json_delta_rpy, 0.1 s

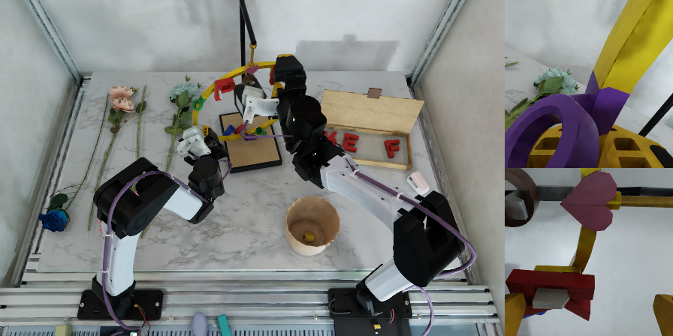R 438 -80 346, 98 17 6, -6 -3 100, 87. L 427 119 144, 98 21 4, 18 -90 41, 11. Camera -158 -9 950, 50 -1 -87, -1 -100 1

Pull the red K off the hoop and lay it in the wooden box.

{"right": {"position": {"x": 0.3, "y": 0.1, "z": -0.6}, "rotation": {"roll": 0.0, "pitch": 0.1, "yaw": 0.1}, "grip": 0.94}, "left": {"position": {"x": 0.3, "y": 1.2, "z": -0.3}, "rotation": {"roll": 0.1, "pitch": 0.1, "yaw": 0.2}, "grip": 0.00}}
